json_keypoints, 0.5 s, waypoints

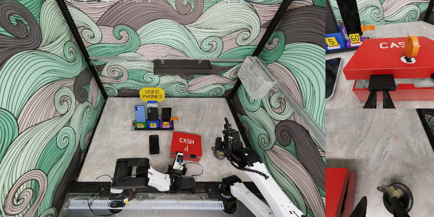R 232 -285 170, 66 -9 -74, -15 -99 -1, 36. L 164 -38 87, 96 -15 -24, -17 -99 -4, 11. Camera -120 60 894, 64 0 -77, 0 -100 1
{"right": {"points": [151.9, -273.9, 259.1, 235.6, -257.2, 170.3, 227.4, -312.8, 169.8]}, "left": {"points": [49.6, -19.7, 116.6, 161.9, -53.3, 86.7, 167.1, -22.7, 87.9]}}

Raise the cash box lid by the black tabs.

{"right": {"points": [151.5, -274.3, 258.8, 235.8, -258.4, 170.4, 227.5, -313.3, 170.1]}, "left": {"points": [78.8, -22.6, 189.9, 183.3, -55.3, 138.6, 189.3, -25.7, 141.0]}}
